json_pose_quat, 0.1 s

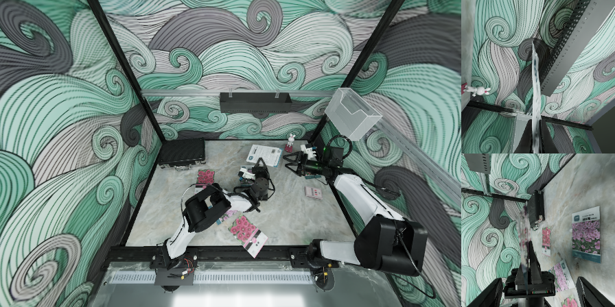R 360 -211 241, 50 80 -34, 3 -41 -91, 72. L 388 -95 215, 99 -11 11, -6 38 92, 5. Camera -54 60 795, 64 0 -77, 0 -100 0
{"right": {"position": [0.360, -0.211, 0.241], "rotation": [0.529, -0.808, 0.129, -0.224], "gripper": 0.072}, "left": {"position": [0.388, -0.095, 0.215], "rotation": [0.639, 0.403, 0.533, 0.381], "gripper": 0.005}}

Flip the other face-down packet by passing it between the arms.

{"right": {"position": [0.363, -0.208, 0.243], "rotation": [0.535, -0.805, 0.128, -0.221]}, "left": {"position": [0.391, -0.098, 0.198], "rotation": [0.631, 0.407, 0.540, 0.380], "gripper": 0.000}}
